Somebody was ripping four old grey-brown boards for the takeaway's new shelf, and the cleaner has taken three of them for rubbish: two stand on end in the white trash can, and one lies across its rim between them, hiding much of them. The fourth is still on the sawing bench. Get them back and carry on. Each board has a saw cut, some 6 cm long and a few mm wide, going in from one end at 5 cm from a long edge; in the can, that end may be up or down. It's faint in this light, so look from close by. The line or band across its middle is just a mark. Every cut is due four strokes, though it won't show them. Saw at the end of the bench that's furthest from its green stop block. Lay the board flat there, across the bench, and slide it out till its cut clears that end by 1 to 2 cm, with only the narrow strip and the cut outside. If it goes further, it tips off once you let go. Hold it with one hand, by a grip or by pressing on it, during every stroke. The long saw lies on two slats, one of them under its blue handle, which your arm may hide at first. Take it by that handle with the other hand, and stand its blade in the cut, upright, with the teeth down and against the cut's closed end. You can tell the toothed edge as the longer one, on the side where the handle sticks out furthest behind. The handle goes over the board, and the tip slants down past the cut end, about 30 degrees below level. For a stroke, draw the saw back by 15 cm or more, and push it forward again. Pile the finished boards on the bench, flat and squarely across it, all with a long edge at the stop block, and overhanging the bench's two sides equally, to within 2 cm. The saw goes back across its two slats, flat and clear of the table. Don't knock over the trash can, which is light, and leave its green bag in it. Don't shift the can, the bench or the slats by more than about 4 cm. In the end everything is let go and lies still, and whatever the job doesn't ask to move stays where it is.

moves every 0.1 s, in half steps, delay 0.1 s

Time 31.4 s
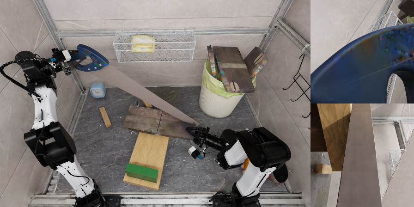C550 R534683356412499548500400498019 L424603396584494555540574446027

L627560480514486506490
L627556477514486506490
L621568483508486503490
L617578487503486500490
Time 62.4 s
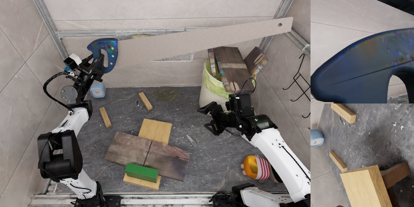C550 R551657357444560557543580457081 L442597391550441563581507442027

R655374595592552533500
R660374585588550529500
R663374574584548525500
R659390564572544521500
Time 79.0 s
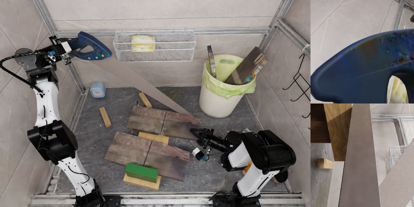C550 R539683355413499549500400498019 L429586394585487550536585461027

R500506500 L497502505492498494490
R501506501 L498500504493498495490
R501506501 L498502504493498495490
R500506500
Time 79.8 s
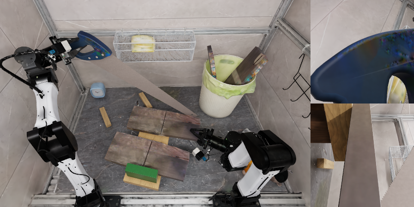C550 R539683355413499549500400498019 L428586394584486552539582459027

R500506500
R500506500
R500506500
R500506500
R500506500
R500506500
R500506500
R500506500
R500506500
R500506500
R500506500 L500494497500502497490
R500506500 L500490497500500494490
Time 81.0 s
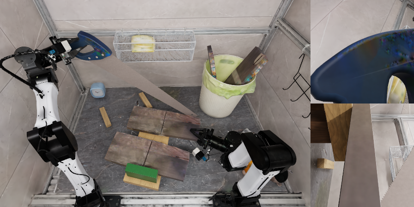C550 R539683355413500549500400498019 L428586394584486552539582459027

R500506500 L499492501498500489490
R500506500 L495494507492500483490
R500506500 L493500519481498479490
R500504500 L490506531473496479490
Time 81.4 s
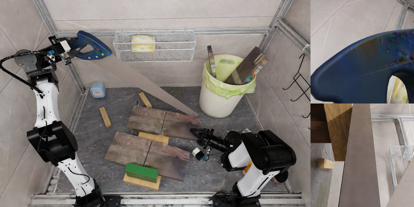C550 R539683355413500549500400498019 L429584393584484551540582459027

R500504500 L491510538467496484490
R500504500 L495510537464498489490
L504500523470500497490
L508498512477500502490
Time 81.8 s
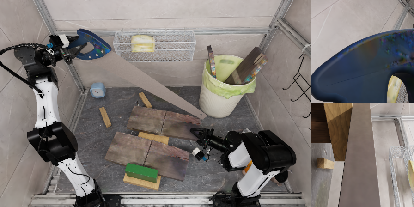C550 R539683355413500549500400498019 L428585396583487554546572447027

L509508510484502503490
L511512506490504507490
L518508505501504507490
L524502503509504510490
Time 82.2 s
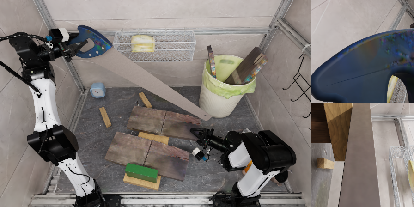C550 R539683355413500549500400498019 L430583396583491556546567442027

L524506506511504509490
L520502501512504508490
L513498499512504508490
L507498496511504506490
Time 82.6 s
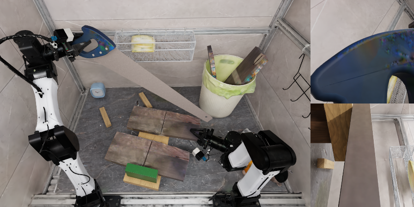C550 R539683355413500549500400498019 L433584397583492555545568442027

L506498495509504508490
L506498495509504508490
L507496493509506508490
L507496493508506506490
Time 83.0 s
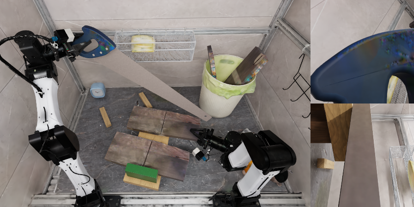C550 R539683355413500549500400498019 L433584397583492556545569443027

L507496493507506505490
L506498495505506503490
L506500495503504503490
L503502497
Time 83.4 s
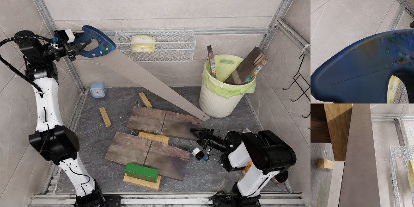C550 R539683355413500549500400498019 L433583397583491554543572445027

L500504500
L500504503
L498506504
L497506505
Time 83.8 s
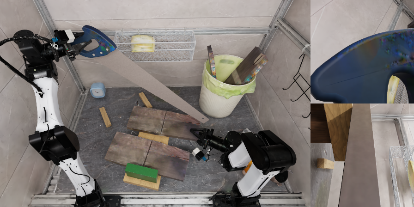C550 R539683355413500549500400498019 L434583396584492553542573445027

L497506505
L497506505
L497504505
L498504504
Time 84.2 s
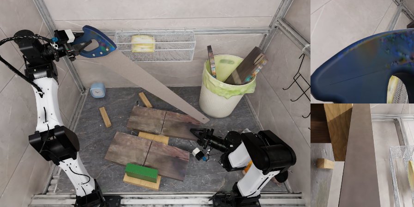C550 R539683355413500549500400498019 L434583396584492553542572444027

L498504504
L498504504
L498502504
L498502504
L498502504
L498502504
L498502504
L508504503505498503490
L520506504511498506490
L531508502515498508490
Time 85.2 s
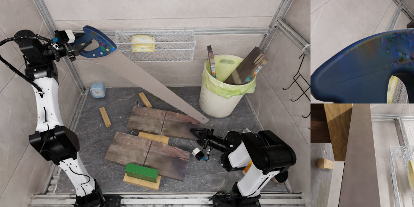C550 R539683355413500549500400498019 L435583396585492553541573445027

L537508499515498508490
L536504489518498508490
L537492478521498508490
L538488461522498507490
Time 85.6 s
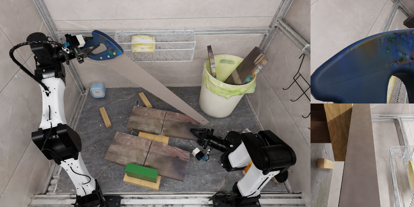C550 R539683355413500549500400498019 L440590400585493552540574445027

L540488448522500507490
L543492440522500507490
L543492437524502506490
L542494439524502506490
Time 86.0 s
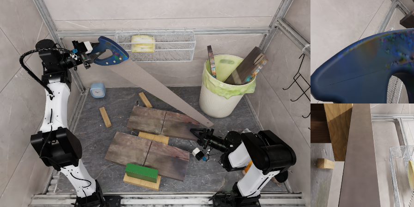C550 R539683355413500549500400498019 L445595397584493553541573445027

L542498441521502505490
L540498443521502505490
L540500443520500504490
L540500443520500504490
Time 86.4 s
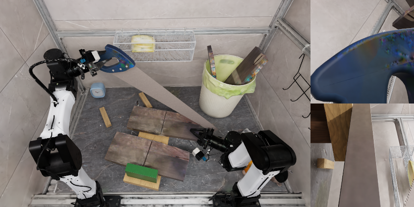C550 R539683355413500549500400498019 L451601392584492554541573446027

L540500443518502502490
L541498450518504502490
L542500457518504502490
L544498468517504501490
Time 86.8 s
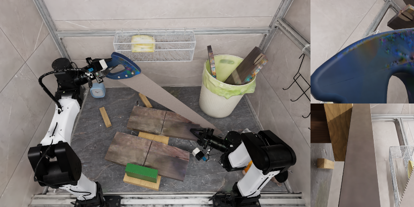C550 R539683355413500549500400498019 L456606389583492555542573447026

L545498476517504501490
L544494480517504501490
L542492481520504501490
L542492484520504501490
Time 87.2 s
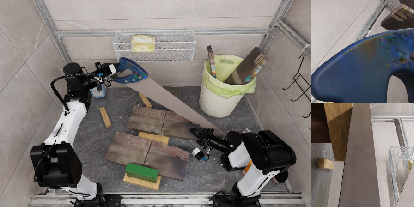C550 R539683355413500549499400498019 L463612389583492555543572445026

L540492488520504501490
L535494482521504500490
L528498477521502500490
L520502471517504501490
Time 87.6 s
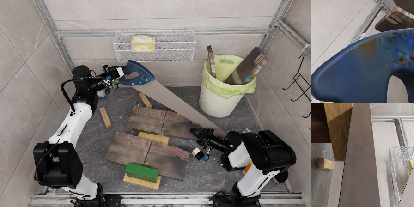C550 R539683355413500549499400498019 L470616389584492553542572445026

L516496464517504501490
L511476461521506500490
L509462459524506500490
L508450458527508500490
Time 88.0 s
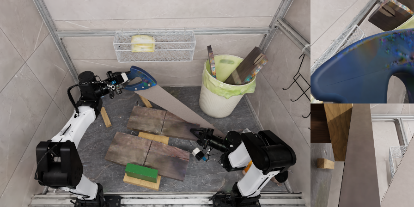C550 R539683355413500549499400498019 L471623390583494555543570442026

L508448461525508501490
L506448462525508501490
L506448462525508501490
L506452465524508500490
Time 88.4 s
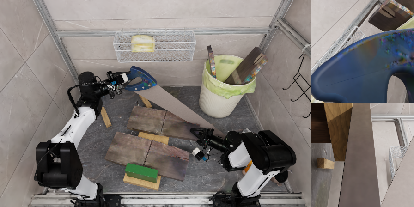C550 R539683355413500549499400498019 L471622389583493555543571444027

L506464473518506500490
L504482486511504501490
L503498497
L500506503
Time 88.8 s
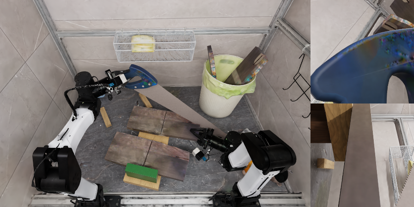C550 R539683355413500549499400498019 L472616384585488551541576450027

L500508506
L500508506
L500506506
L500506506
L500506506
L500506506
L500506506
L500506506
L498506504
L498506504
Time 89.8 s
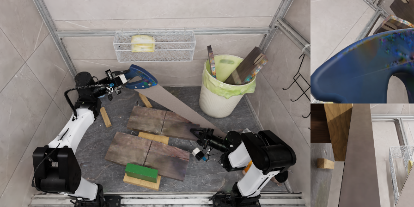C550 R539683355413500549499400498019 L472616384585488551541577450027

L498504504
L498504504
L500504503
hold
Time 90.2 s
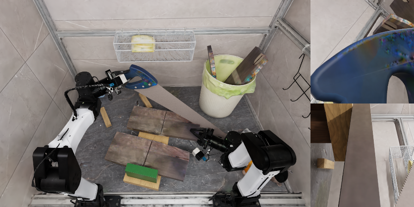C550 R539683355413500549499400498019 L472616384585488551541576450027

L499510501503500500490
L499518501506500500490
L500534503
L501542504506502500490
L501540504
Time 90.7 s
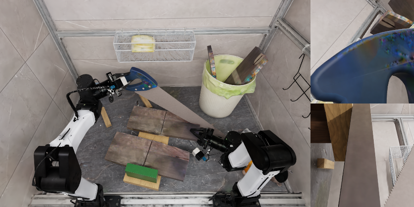C550 R539683355413500549500400498019 L472621385585488552542575449027

L501534501506502500490
L503530500503504503490
L504528499501506504490
L487514501498508507490
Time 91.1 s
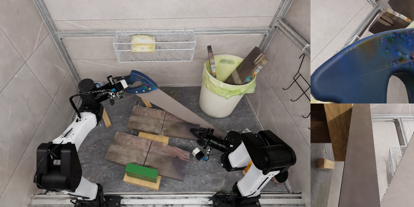C550 R539683355413500549500400498019 L472624385584487552543574449026

L469502501495512510490
L432468507495512510490
L397436511497514511490
L379410512499514511490
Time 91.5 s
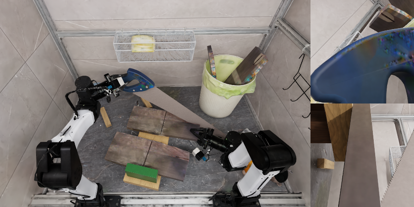C550 R539683355413500549500400498019 L466622388585489552542573446026

L382402509498512510490
L387402512497510508490
L387402518495508507490
L403418517497504505490
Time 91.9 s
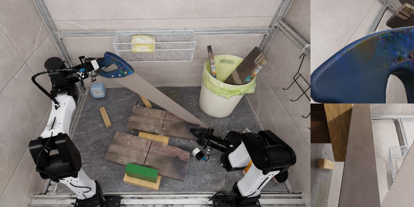C550 R539683355413500549500400498019 L446603391586491550537578449026

L418436517498500504490
L448466511500496503490
L471484510503494503490
L501510504507492502490
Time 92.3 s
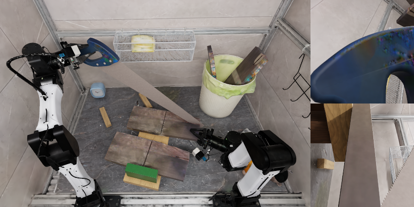C550 R539683355413500549500400498019 L435593394587493549535579450026

L518528502510490502490
L554558495511488498490
L586568482518488500490
L609564469523488501490
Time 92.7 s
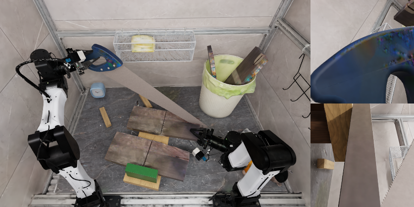C550 R539683355413500549500400498019 L439603395586492551539575446027

L611556465525488501490
L610556466521488500490
L607564469517490498490
L589556474513494499490
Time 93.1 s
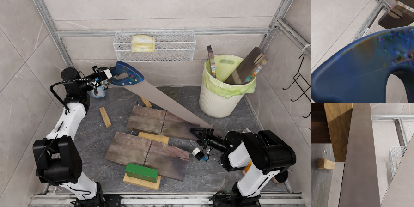C550 R539683355413500549500400499019 L460618389585490551541574447027

L571542477510496499490
L538518479510500502490
L518502478508504503490
L485480481508506506490
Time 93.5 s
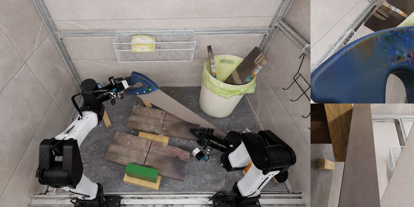C550 R539683355413500549500400499019 L472628387585490552543572445027

L466466482505510506490
L430436490504512507490
L395406497504514510490
L379388503505512512490
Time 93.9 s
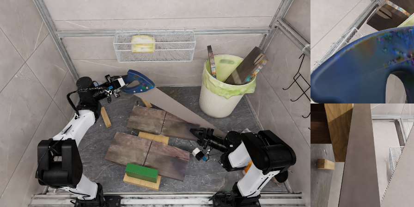C550 R539683355413500549499400498019 L463621388585490551541573446026

L383396510500512508490
L387404518495508507490
L385406525493504504490
L403420520494502505490
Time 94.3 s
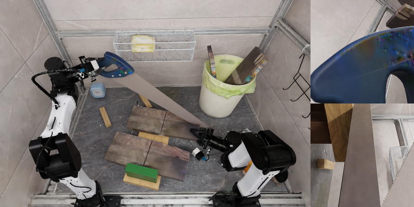C550 R539683355413500549499400498019 L446603391587491549537578449026

L418432517498498504490
L450462510500496503490
L470484511504494502490
L498514507506492500490
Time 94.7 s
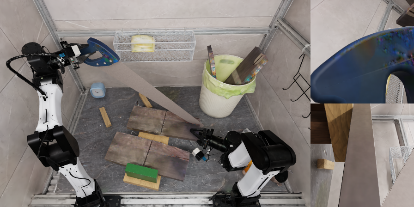C550 R539683355413500549499400498019 L435592394587493549534580451026

L517532507508490500490
L551562497509488498490
L584568483517488498490
L609562469523488501490
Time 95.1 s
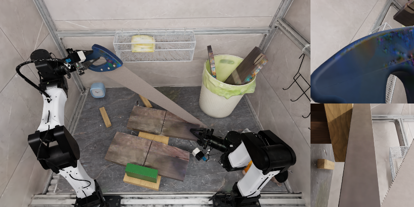C550 R539683355413500549500400498019 L439603395586493551539575446027

L613554464524488500490
L608552465521488500490
L607556469516488497490
L589546474511494498490
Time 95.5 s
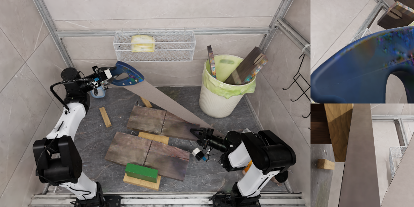C550 R539683355413500549500400499019 L460618389585490551541574447027

L575536473507500499490
L537506478510500502490
L514488482513498502490
L501478483514500504490
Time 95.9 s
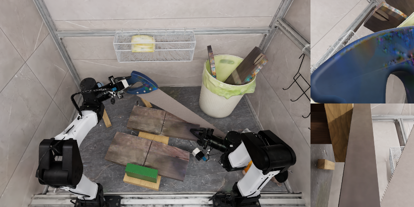C550 R539683355413500549500400499019 L472627387585490551542572445026

L498478486513498502490
L498478486513500502490
L498478486513500502490
L499480487513500502490
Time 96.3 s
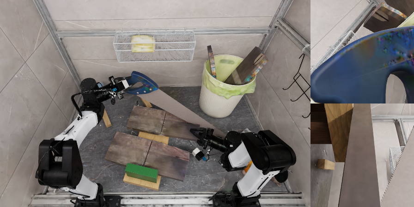C550 R539683355413500549500400499019 L473627387585490552542573445026

L499482490510500502490
L499488493507500502490
L497494497
L497496500
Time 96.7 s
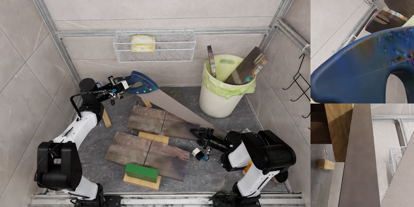C550 R539683355413500549499400498019 L473625385585489551541575448026

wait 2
L484490501496504501490
L466482501491508502490
L429450507490510504490
L399426516488510505490
